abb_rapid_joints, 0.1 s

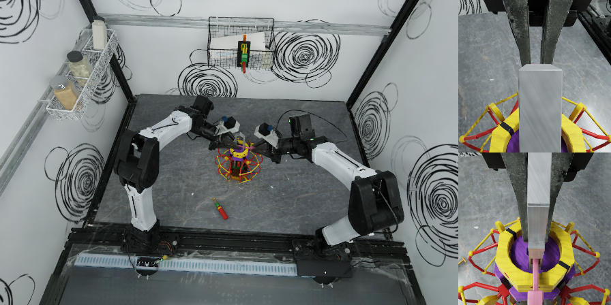R joints 19 85 56 -18 -49 -40, 305 -58 199, 16 86 -48, 98 -18 0, 10. L joints -23 109 84 -45 62 66, 319 12 196, -18 -88 -43, -98 19 1, 11. Camera -197 24 930, 55 1 -84, 4 -100 1
T_ROB_R: MoveAbsJ [19.2,85.0,56.3,-17.7,-49.2,-39.7], vmax, fine, tool0;
T_ROB_R: g_MoveTo 9.9;
T_ROB_L: MoveAbsJ [-22.7,109.2,84.2,-44.6,62.4,66.3], vmax, fine, tool0;
T_ROB_L: g_MoveTo 10.5;

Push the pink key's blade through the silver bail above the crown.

T_ROB_R: MoveAbsJ [20.3,85.5,56.4,-16.3,-48.1,-38.5], vmax, fine, tool0;
T_ROB_R: g_MoveTo 0.0;
T_ROB_L: g_MoveTo 0.0;
